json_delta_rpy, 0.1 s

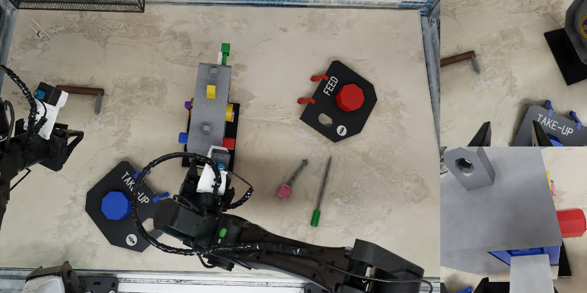R 258 22 147, 87 8 -48, -6 -96 -27, 45. L 301 286 212, 56 -35 -75, -41 -90 12, 33. Camera 33 -11 1002, 30 0 -95, 3 -100 1

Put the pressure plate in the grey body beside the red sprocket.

{"right": {"position": {"x": -0.2, "y": -0.5, "z": -0.3}, "rotation": {"roll": 3.6, "pitch": -0.3, "yaw": 0.0}, "grip": 0.01}}
